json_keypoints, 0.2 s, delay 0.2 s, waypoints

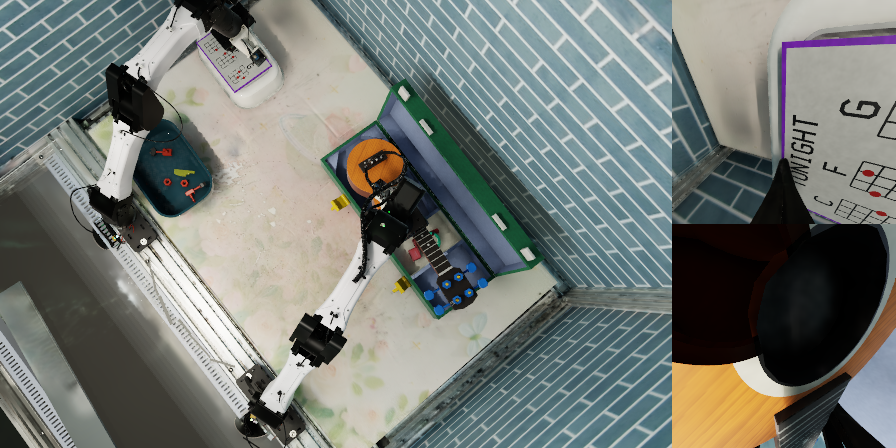R 543 -185 113, 41 -20 -89, 90 -8 43, 47. L 535 452 84, 32 0 -95, -95 1 -32, 0. Camera 307 -181 1269, 8 10 -99, 77 -64 0
{"right": {"points": [493.6, -161.5, 219.8, 512.5, -182.5, 98.4, 572.9, -187.8, 127.3]}, "left": {"points": [497.2, 451.5, 198.0, 525.6, 451.9, 81.0, 544.6, 451.7, 87.3]}}

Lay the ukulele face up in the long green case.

{"right": {"points": [500.6, -156.0, 220.0, 544.3, -169.2, 108.4, 564.8, -170.6, 119.0]}, "left": {"points": [505.8, 443.2, 195.3, 539.4, 442.8, 79.7, 558.1, 442.2, 86.9]}}
